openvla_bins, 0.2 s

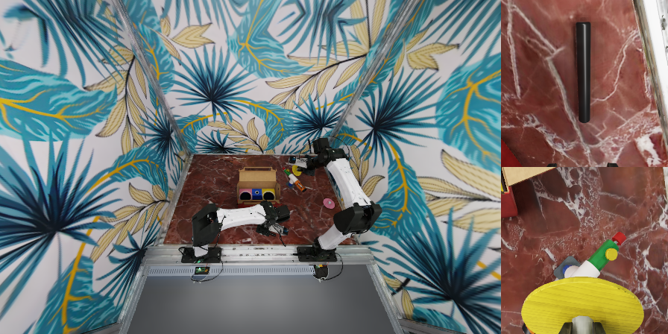R 277 11 798, -31 24 92, 21 -93 31, 13. L 73 326 758, 1 57 82, -34 77 -54, 30. Camera 890, 2 -63 -78

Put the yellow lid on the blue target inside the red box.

108 123 120 129 116 128 18 128 128 128 128 128 128 83
